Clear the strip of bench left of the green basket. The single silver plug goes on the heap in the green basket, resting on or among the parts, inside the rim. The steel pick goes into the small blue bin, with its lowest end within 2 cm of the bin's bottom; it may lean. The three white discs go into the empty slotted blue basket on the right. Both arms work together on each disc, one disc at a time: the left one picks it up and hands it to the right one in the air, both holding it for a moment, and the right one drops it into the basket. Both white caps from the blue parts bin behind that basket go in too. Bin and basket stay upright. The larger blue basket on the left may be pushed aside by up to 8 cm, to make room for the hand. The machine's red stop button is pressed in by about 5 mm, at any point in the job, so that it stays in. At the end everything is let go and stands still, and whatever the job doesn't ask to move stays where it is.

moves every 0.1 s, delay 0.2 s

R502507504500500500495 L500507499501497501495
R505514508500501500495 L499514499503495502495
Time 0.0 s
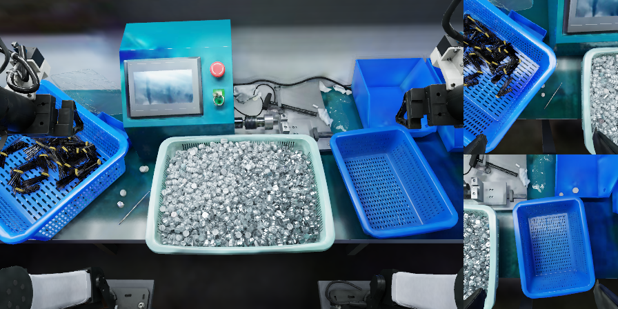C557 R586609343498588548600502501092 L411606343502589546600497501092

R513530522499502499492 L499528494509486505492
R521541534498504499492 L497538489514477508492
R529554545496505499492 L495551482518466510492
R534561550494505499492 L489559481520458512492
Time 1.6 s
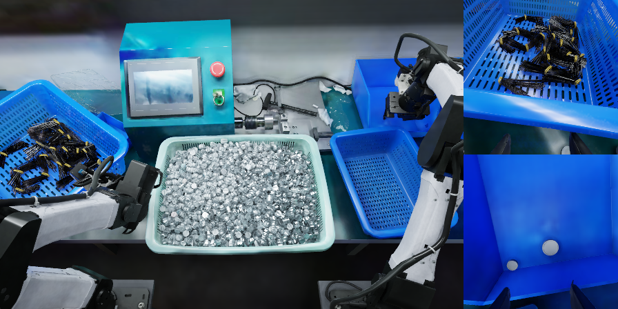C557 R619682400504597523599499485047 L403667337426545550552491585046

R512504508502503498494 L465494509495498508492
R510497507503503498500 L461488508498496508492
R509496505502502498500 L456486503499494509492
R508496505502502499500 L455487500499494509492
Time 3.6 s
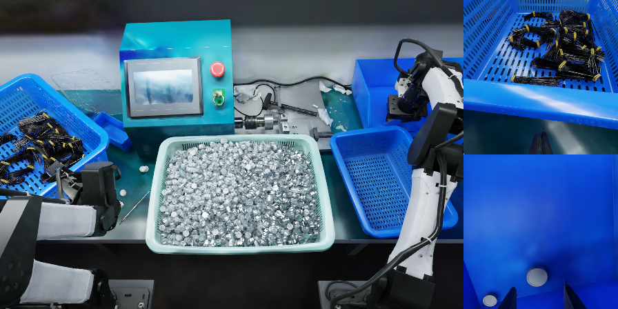C557 R624687403506597523598498483038 L387669337424545547553501585000

L498493498503498502500
L498494498502498502500
L498495499502498501500
L499496500
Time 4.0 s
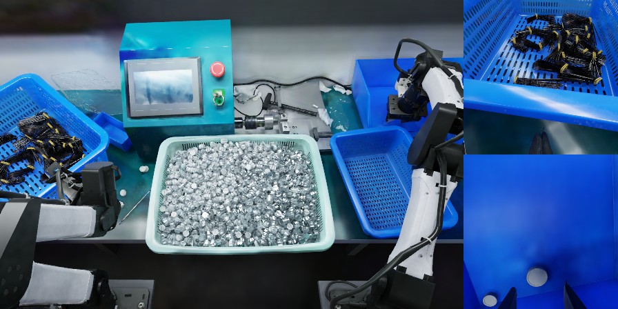C557 R624687403506597523598498483038 L387668336423544547552500585000

L500498501
hold
hold
hold
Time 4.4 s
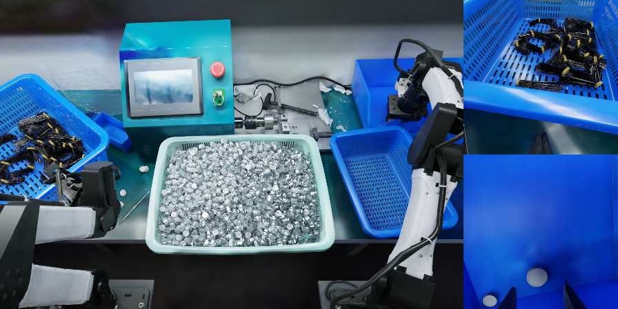C557 R624687403506597523598498483038 L387667336422542546551499586000

hold
R499505498498500501500 L507500499499503500500
R499510497496500501500 L514500497497505499500
R498515496494500502500 L521499496494514497500
R498519496494500502500 L525499497491522495500
R499514498496500501500 L531503499485533492532
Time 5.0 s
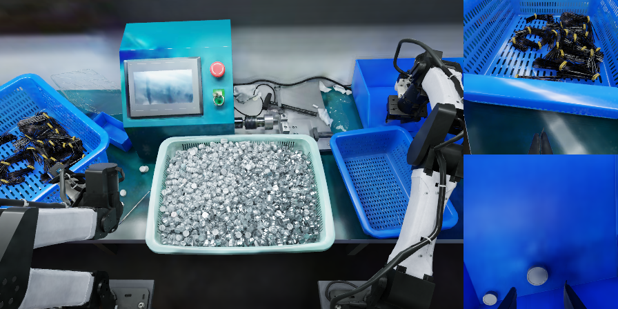C557 R623688402505598520598498483038 L391667335425545548555503583000

R500507499 L538508501479543490532
L540511505478548489518
L541511507479550489500
L540511510480549489500
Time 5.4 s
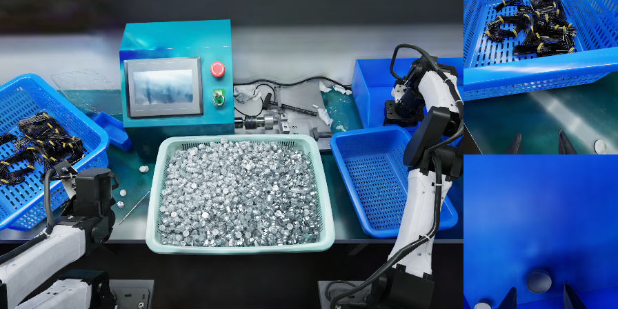C557 R623692401505599516598498483038 L398667334447561560579509561031

L538505515484548489500
L533501518489545489500
R500502499 L529505515490542490500
R500503499 L525508513491539490500
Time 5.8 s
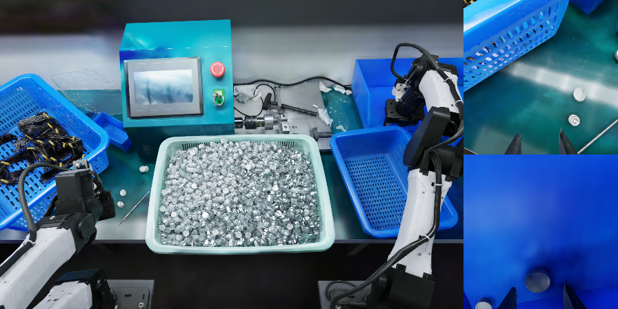C557 R623691402505598517598498483038 L406674335479580557597509522031

L521509512493536491500
L517508512497528492500
L513507512500521494500
L509501512503514496500
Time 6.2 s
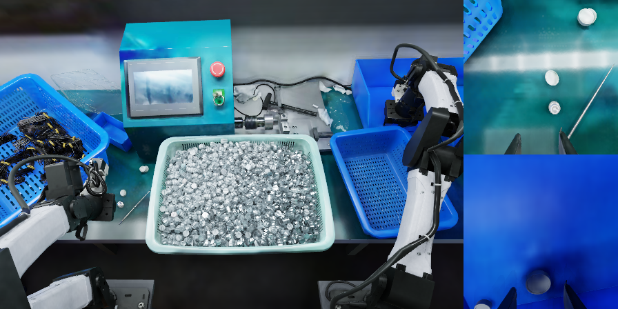C557 R623692401505599516598498483038 L412681336503588547600501491031

L505495513505509497500
L503492513506506497500
L502492512505504497500
L502493511504503497500
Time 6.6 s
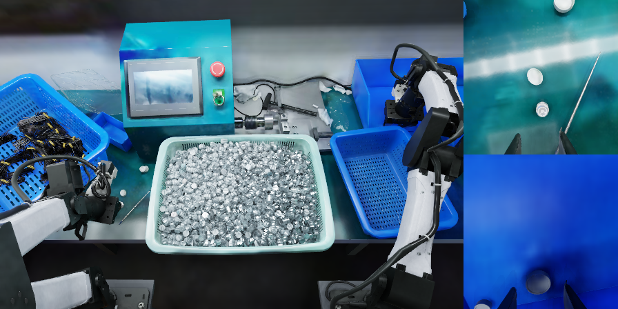C557 R623692401505599516598498483038 L414683336509589545598499482031

L502493510504503497500
L502494509503502498500
L501496506502502499500
L501498503
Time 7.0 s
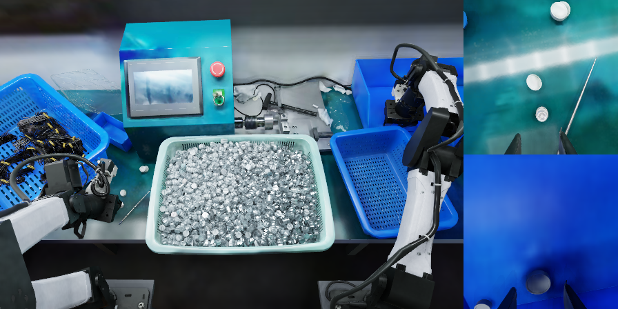C557 R623692401505599516598498483038 L414681338511587547598498480031

hold
hold
hold
hold
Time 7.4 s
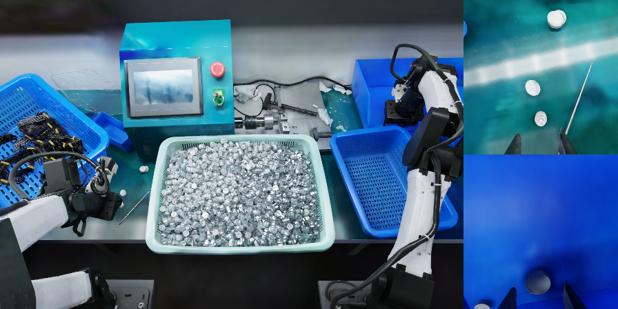C557 R623692401505599516598498483038 L415681339513587548598498479031

R499502500 L500506502
R498506501 L501512504
R498508500 L503520502
R499511499 L505525497497499499500
R499514496 L505526491496499499500
R498515495 L506526485494499498500
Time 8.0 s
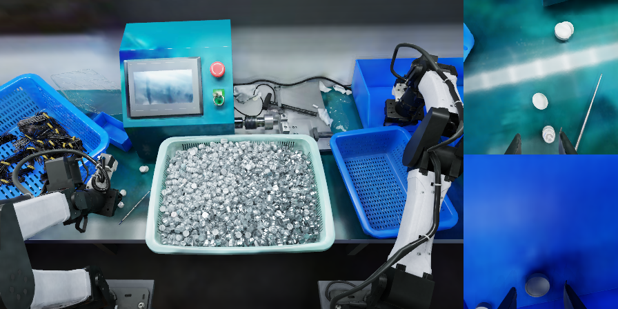C557 R624692403505598518598498482038 L413683344511584552598500478031

R498513494 L507521482493499498500
R498512494 L507516483494499498500
R498511494497500501495 L506512484495499499495
R498510495498500501495 L506512484495499499495
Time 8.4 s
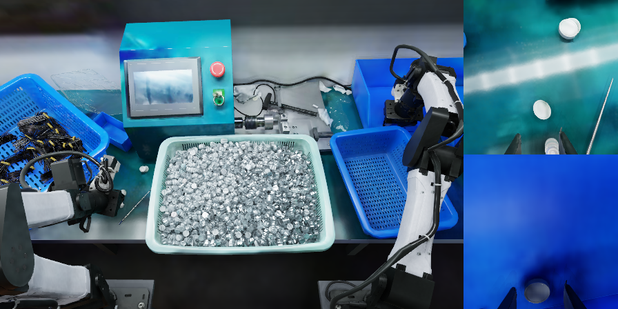C557 R624693403505598518598498482038 L413686344512585552598500479031

R498509495498500501495 L506512483495499499495
R498509495498500501495 L506512483495499499495
R498507496498500501495 L504509488496499499495
R499504498499500500495 L502507489496499500495
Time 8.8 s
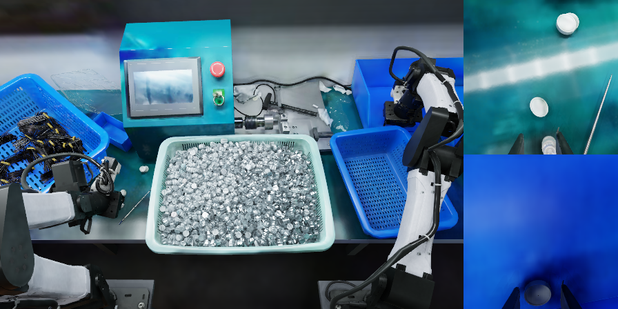C557 R623695402505598517598498483031 L414688343512585551598499479024

R499503499500500500495 L501506491497499500495
R499502499500500500495 L499501499500500501495
R500502498499500500495 L499499502501500501495
R500502498499500500495 L499498502501500500495
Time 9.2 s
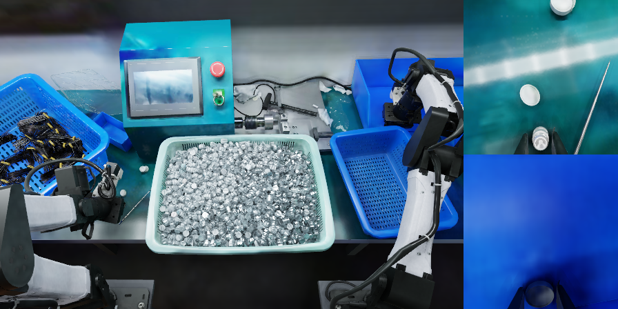C557 R623695402505598517598498483024 L415690340512587548598497480017

R500502498499500500495 L499498502501500500495
R500502498499500500495 L499498502501500500495
R500502498499500500508 L499498503501500500495
R500502498 L500498502501500500508
